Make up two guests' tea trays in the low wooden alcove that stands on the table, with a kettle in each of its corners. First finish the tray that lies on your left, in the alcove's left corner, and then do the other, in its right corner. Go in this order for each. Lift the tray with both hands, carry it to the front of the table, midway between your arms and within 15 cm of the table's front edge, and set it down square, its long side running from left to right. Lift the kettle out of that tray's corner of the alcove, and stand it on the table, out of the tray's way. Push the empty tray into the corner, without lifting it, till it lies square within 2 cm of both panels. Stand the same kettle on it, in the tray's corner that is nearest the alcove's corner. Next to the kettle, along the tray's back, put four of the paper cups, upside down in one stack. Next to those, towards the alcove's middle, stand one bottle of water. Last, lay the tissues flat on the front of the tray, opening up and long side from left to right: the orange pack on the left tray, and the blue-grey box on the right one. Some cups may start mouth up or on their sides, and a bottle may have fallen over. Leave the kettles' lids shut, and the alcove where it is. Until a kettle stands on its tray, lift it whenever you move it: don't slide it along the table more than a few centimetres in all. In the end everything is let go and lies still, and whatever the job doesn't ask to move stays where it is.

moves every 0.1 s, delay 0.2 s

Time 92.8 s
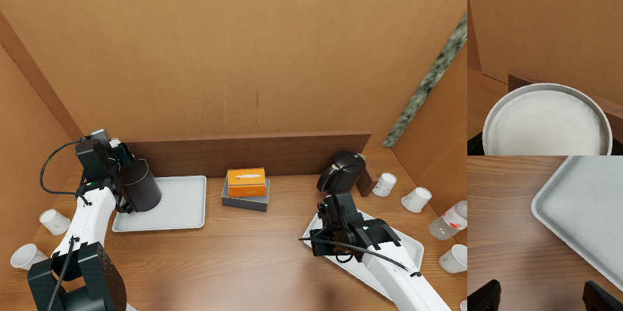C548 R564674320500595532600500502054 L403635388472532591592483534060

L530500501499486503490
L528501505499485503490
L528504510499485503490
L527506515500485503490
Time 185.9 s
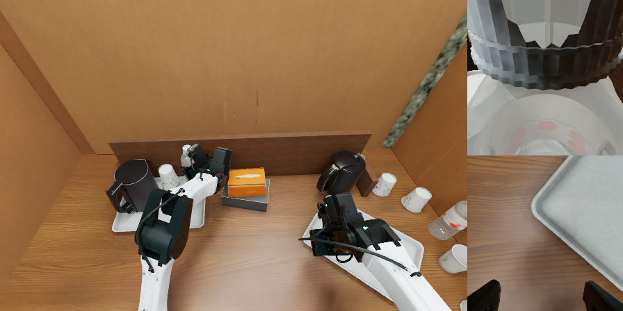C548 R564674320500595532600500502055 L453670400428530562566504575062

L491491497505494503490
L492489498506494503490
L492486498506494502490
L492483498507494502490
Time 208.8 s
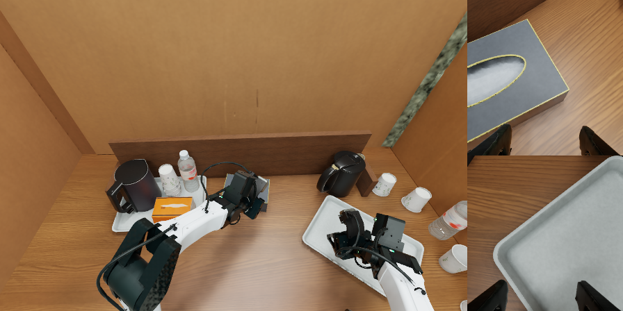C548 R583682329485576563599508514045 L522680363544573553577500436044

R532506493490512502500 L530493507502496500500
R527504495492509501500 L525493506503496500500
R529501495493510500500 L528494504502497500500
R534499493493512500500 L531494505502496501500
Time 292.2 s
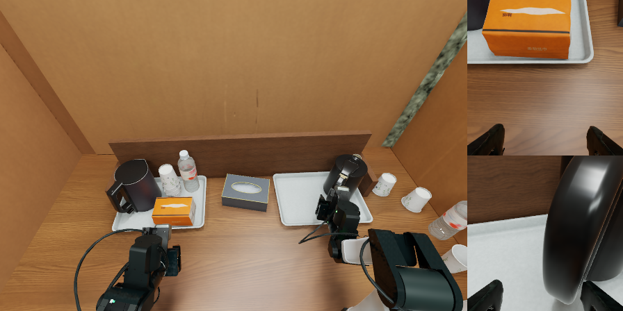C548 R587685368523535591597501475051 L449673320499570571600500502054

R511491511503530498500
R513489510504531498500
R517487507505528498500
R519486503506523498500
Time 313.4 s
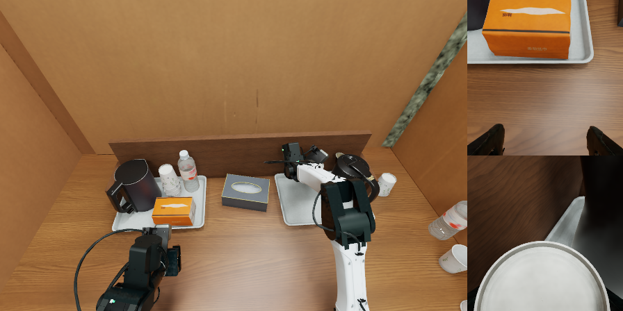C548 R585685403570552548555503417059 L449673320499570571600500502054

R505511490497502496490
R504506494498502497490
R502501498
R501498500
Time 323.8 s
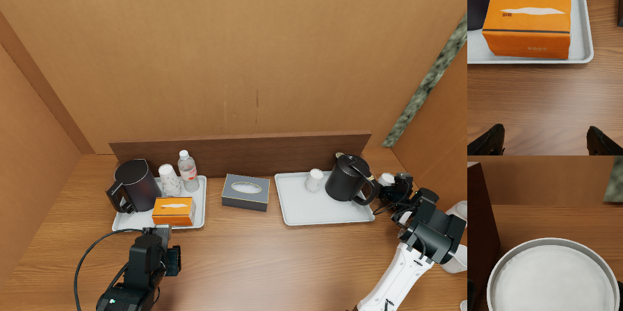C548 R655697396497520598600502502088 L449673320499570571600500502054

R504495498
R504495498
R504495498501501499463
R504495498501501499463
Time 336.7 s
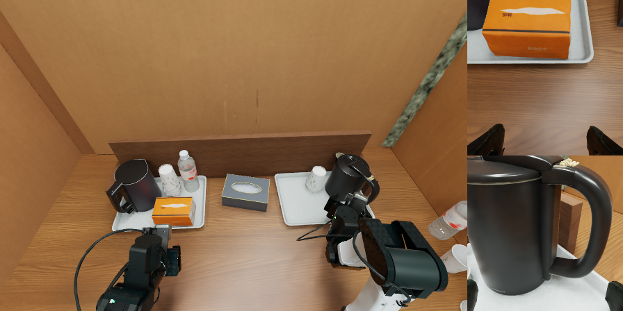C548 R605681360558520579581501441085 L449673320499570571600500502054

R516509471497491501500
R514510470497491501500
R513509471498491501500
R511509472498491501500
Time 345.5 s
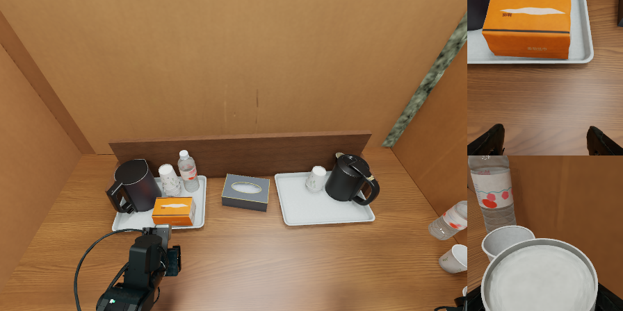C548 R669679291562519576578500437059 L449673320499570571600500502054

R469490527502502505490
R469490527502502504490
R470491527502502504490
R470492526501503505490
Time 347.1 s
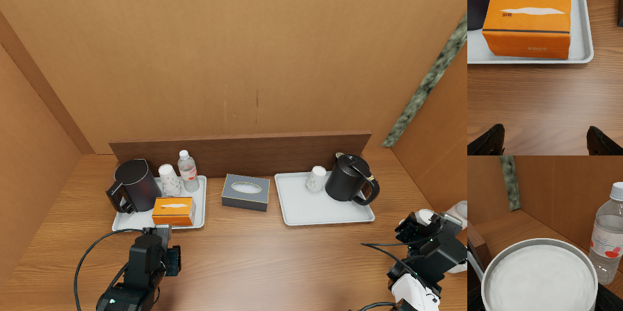C548 R636657331561520577578505437059 L449673320499570571600500502054

R486474526503507500490
R487480527502507501490
R487486529500507502490
R487490529499506502490
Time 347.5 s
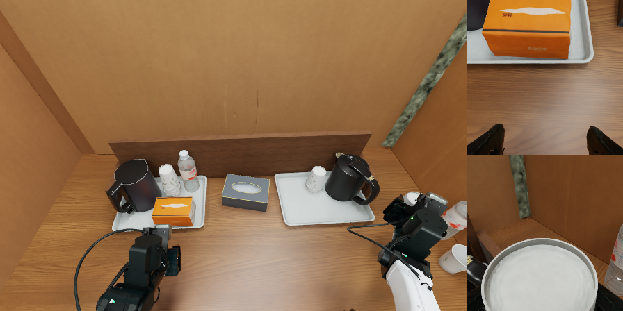C548 R628649343562520576577506436059 L449673320499570571600500502054

R485486529500506501490
R484482529502506500490
R483481529503506500490
R482483529503506500490
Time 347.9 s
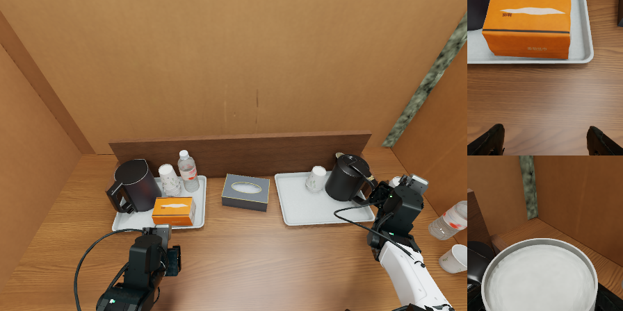C548 R621646354563522574575505434059 L449673320499570571600500502054

R481485529502506500490
R480486530502505500490
R480487530502505499490
R479488530502505499490
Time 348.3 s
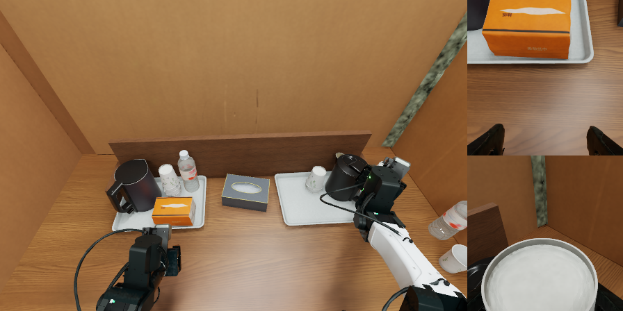C548 R614641365565521573574506432059 L449673320499570571600500502054

R478491530502505499490
R477492530502505500490
R476493530502505500490
R476494530502505499490
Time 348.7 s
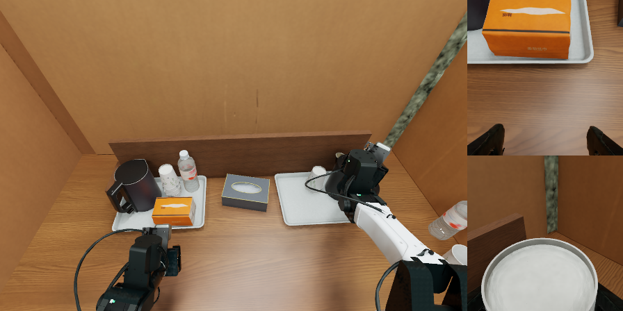C548 R606638376567519572572505431059 L449673320499570571600500502054

R476496530502505499490
R476499530502505499490
R475502530503504499490
R475504530503504499490
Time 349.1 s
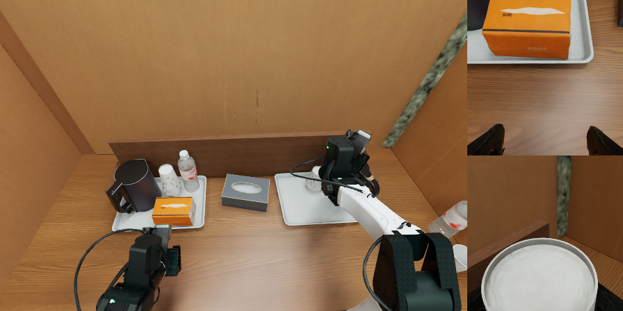C548 R597636387570517570570505429059 L449673320499570571600500502054

R476513529503504499490
R478518527503504499490
R486531516500504498490
R493538506498503498490
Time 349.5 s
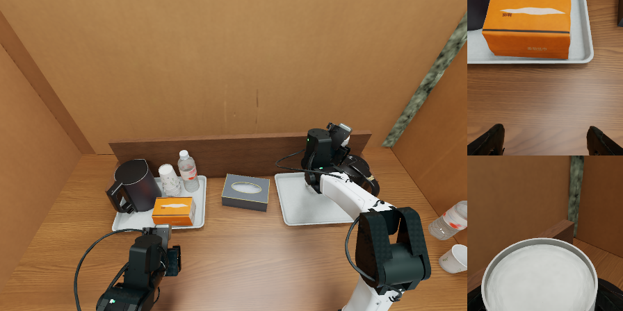C548 R589639397572514568568505427059 L449673320499570571600500502054

R498539500497503498490
R499535497495502498490
R498538497494501498490
R497536498496500498490
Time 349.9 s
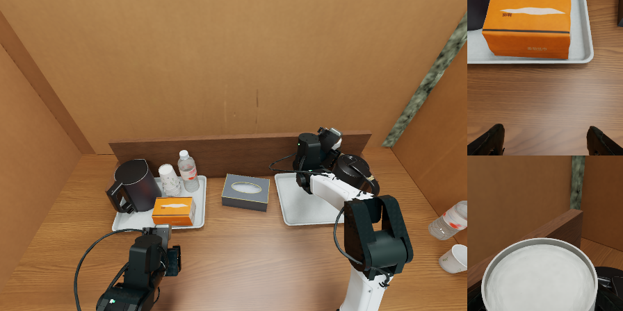C548 R588647399574512566566505425059 L449673320499570571600500502054

R497536498496500498490
R497536498495499498490
R497531498495499498490
R496527498496499498490
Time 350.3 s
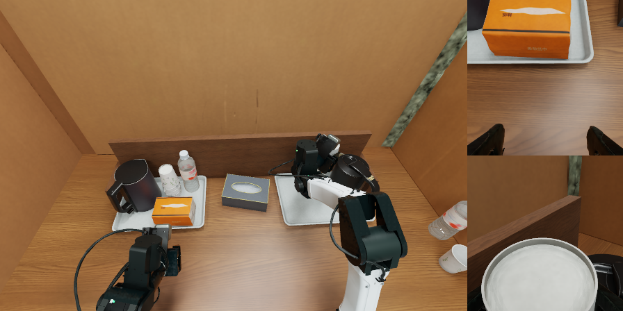C548 R588652399575511565565506424059 L449673320499570571600500502054

R496526499496499499490
R497527499496499499490
R496527499497499499490
R496527499
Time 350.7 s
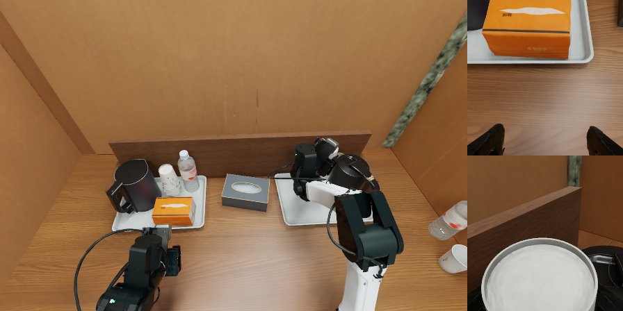C548 R588656399575511565565507424059 L449673320499570571600500502054

R496525498496499499490
R496521498496499499490
R497518498497499499490
R496517498497499499490
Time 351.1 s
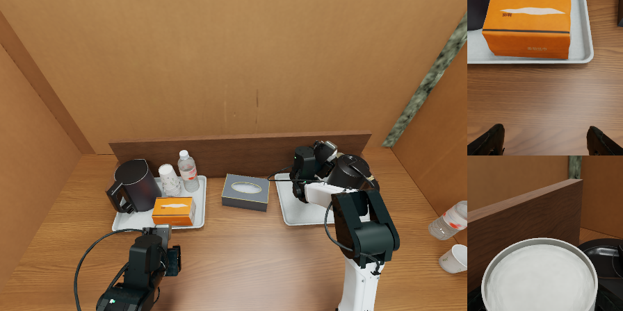C548 R588659399575510565565507424059 L449673320499570571600500502054

R496518498496499499490
R497518497495499499490
R497514498496499499490
R498507499
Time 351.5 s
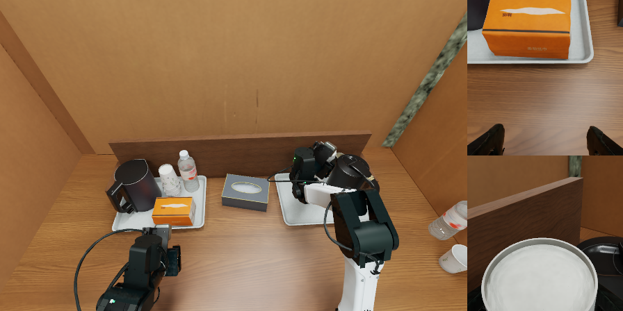C548 R588660399575511565565507424059 L449673320499570571600500502054

R499503500
hold
hold
hold
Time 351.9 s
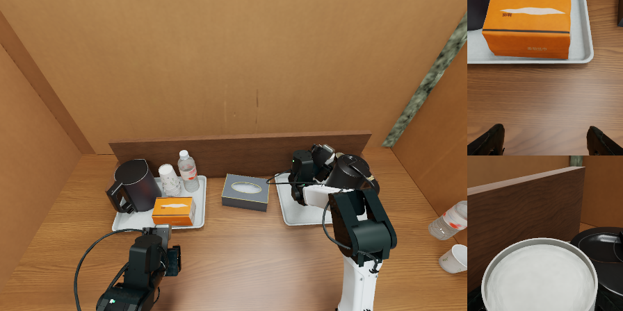C548 R588663398575512566566505425059 L449673320499570571600500502054

R499501498
R497501497
R497501497
R498498498
R500497499
R501496499
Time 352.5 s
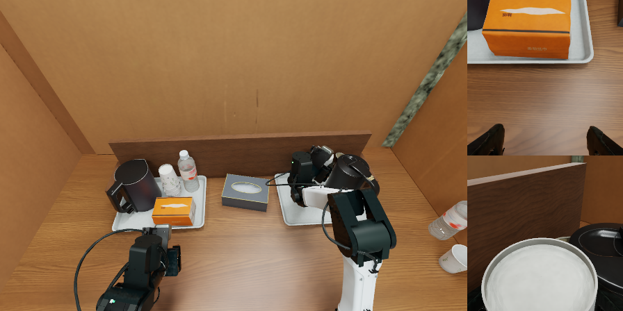C548 R587664398574512566566504425059 L449673320499570571600500502054

R501496499
R501496499
R501496499
R501496499
R501496499
R501496500
R500497500
R500497500
R500497500
R500508501499500500490
R500519502497500499490
R500527502495500499490
R500536502492500499490
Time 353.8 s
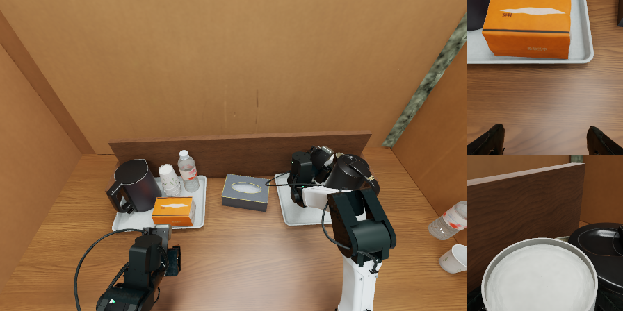C548 R587664398574511566566505425059 L449673320499570571600500502054

R500539502492500499490
R500537501492500499490
R500529501494500499490
R500527500495500499490
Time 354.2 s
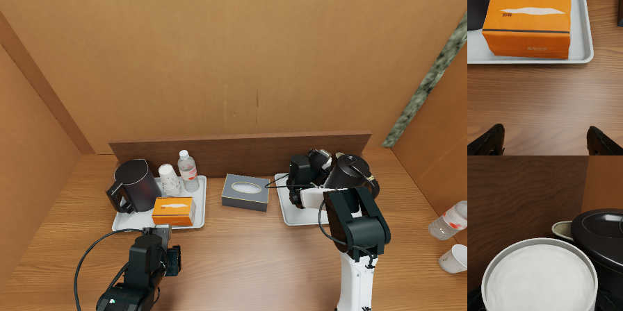C548 R587672398575515565566500425059 L449673320499570571600500502054

R500526500496500499490
R500525500495500499490
R500525500495500499490
R500523500495500499490
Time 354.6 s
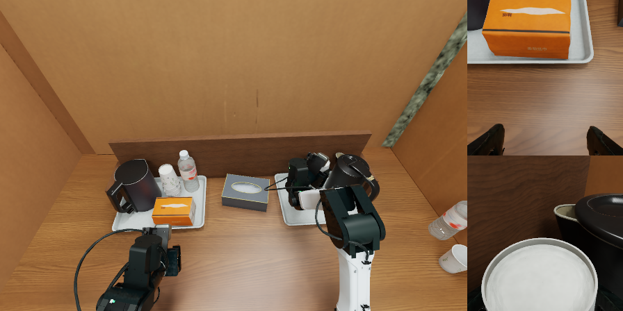C548 R587676398575515565566499425059 L449673320499570571600500502054

R500521499496500499490
R500512499497500500490
R500503499499500500490
R500502500499500500530
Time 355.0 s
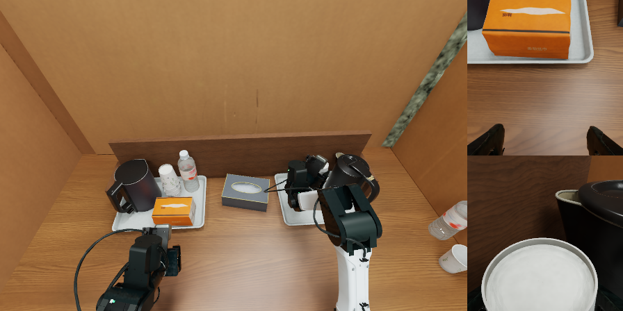C548 R587679398575516565566498425059 L449673320499570571600500502054

R500503500499500500530
R500503500499500500518
R500503500
R500503500
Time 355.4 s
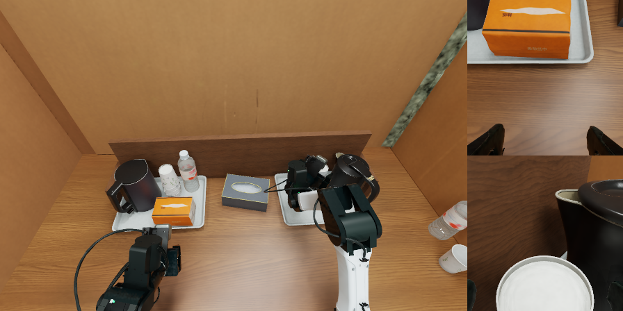C548 R587679398575516565566498425087 L449673320499570571600500502054

R500503500
R500503500
R500503500
R500503500
R500502500
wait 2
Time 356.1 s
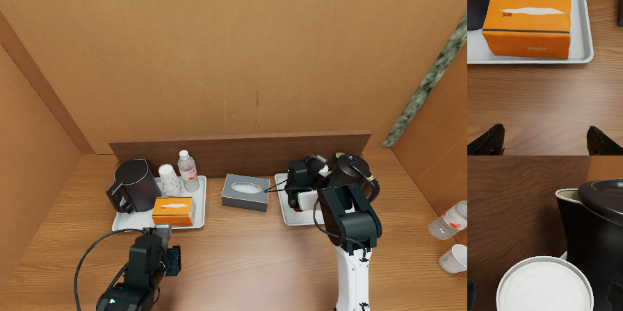C548 R587679398575516564566497425087 L449673320499570571600500502054

R490497490
R480492480
R480489481
R478478480505500501500
R479474477506501502500
R486479473504500502500
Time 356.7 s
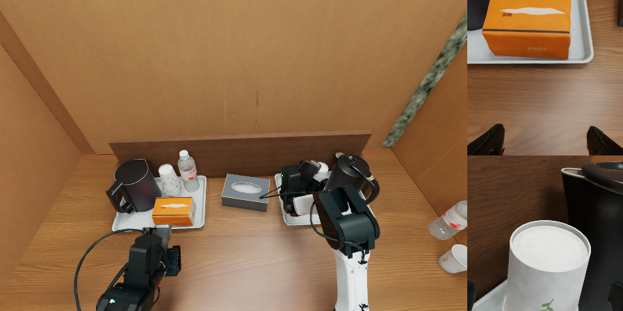C548 R581681394574519565567492426087 L449673320499570571600500502054

R493482474504499503500
R513484474502498503500
R526485473501497503500
R523486482501496503500
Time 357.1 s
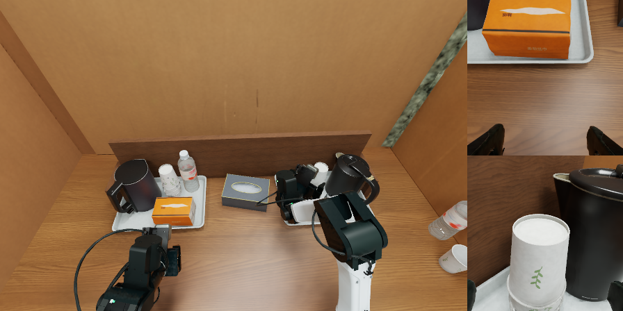C548 R576678384572520566568492427087 L449673320499570571600500502054

R525487484500494504500
R524490482498491504500
R528490479497489504500
R528490480497488504500
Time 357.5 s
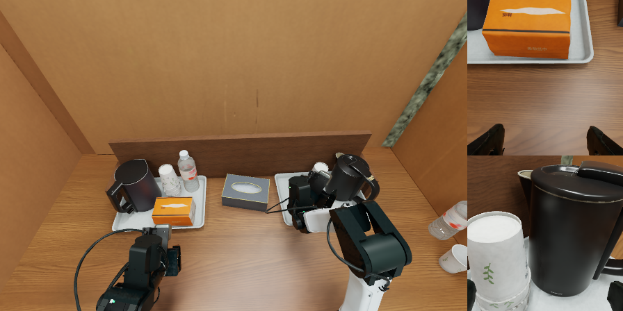C548 R586678375570524567570492429087 L449673320499570571600500502054

R526493480496486503500
R524497480495486503500
R523497480495485503500
R522497481496485503500
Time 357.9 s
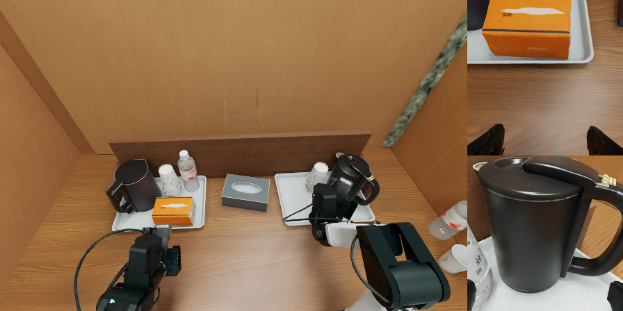C548 R597677366565531570575492434087 L449673320499570571600500502054

R521495480497485503500
R519496480497485503500
R518495480497485502500
R516495481498485502500
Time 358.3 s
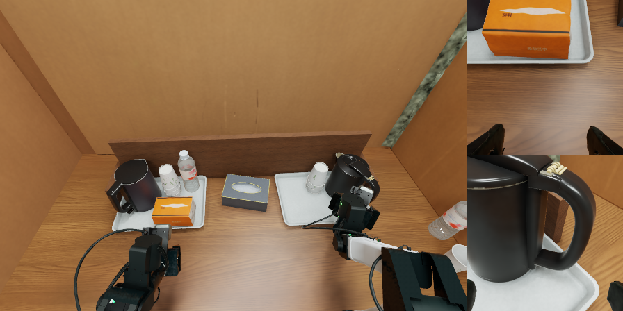C548 R607677357559537572579492439087 L449673320499570571600500502054

R514495481499485502500
R513495481499485501500
R512494481500485501500
R511494482500485500500
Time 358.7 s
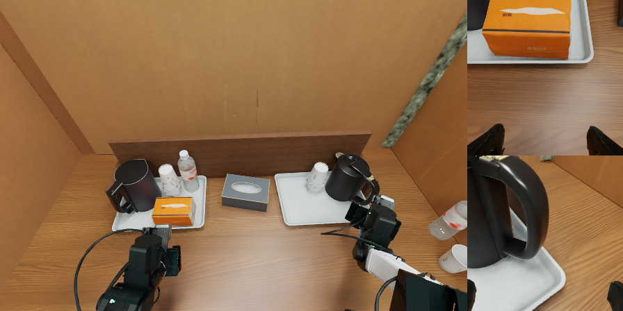C548 R618677347552543574583494445087 L449673320499570571600500502054

R510492483501485500500
R510490483502486499500
R512484484503486498500
R515478486504486496500
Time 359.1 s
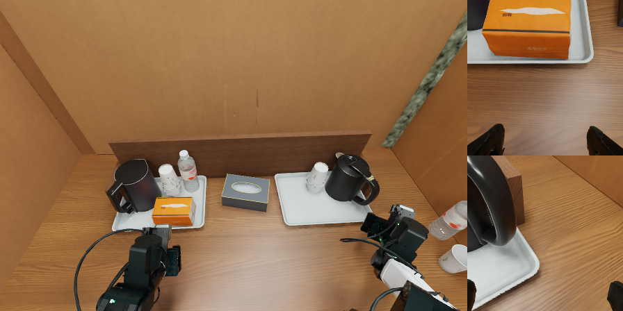C548 R624677339547546576586495450087 L449673320499570571600500502054

R517480487504486497500
R519480488505486496500
R520486486504486497500
R520494484503486499500
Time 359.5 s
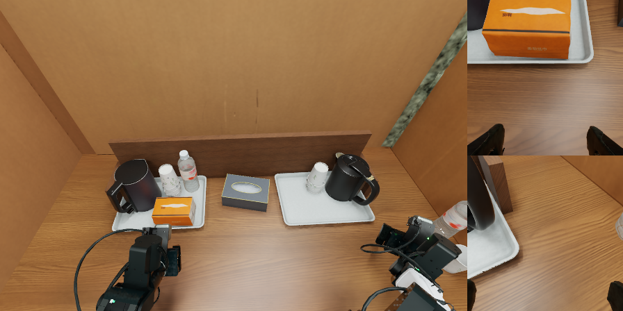C548 R632677329541547578589498454087 L449673320499570571600500502054

R522493482504487498500
R524489481506487495500
R525488480507487494500
R526489480507487494500
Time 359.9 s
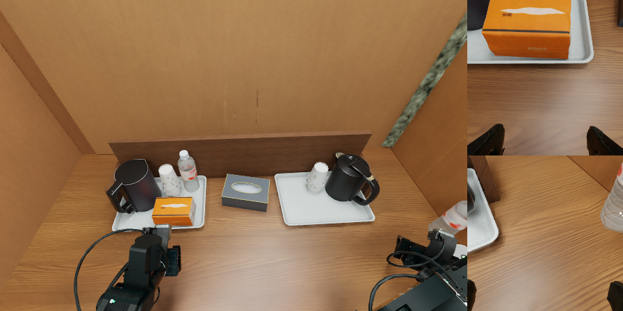C548 R639680321535550579591503458087 L449673320499570571600500502054

R526491481507487493500
R528492481507488492500
R529494480508488491500
R530495480508489491500
